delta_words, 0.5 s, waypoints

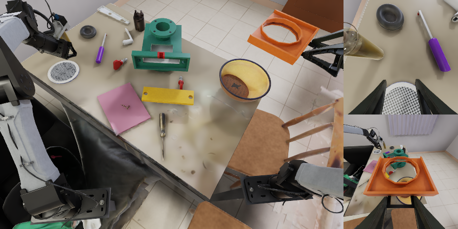R 343 283 329, -66 47 59, 66 -2 75, 52. L -414 556 579, 17 84 51, 94 1 -33, 59. Camera 605, 4 89 46, 100 -4 0

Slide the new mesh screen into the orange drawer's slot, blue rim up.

R right 0 tipaway 0 close 40 L left 1 down 34 near 3 tipaway 0 open 1
